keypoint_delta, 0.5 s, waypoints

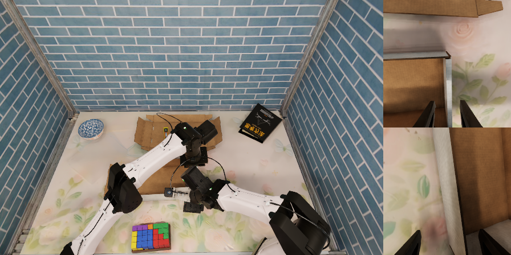R -13 839 348, -38 87 32, 8 -32 95, 69. L 19 789 464, 10 98 18, 99 -11 5, 32. Camera 895, 0 77 64, 100 0 0

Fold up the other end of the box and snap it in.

R439488547601503446582558408 L370485544470509477501500479
